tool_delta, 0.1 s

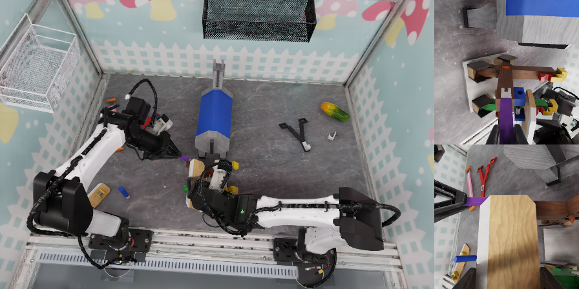R -50 789 306, -48 55 69, 74 67 -2, 56. L -122 772 398, 70 71 -3, 71 -70 -4, 12. Camera 944, 1 87 49, 100 -1 0

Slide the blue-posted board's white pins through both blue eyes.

R502499501500500500459 L500500500500500500488
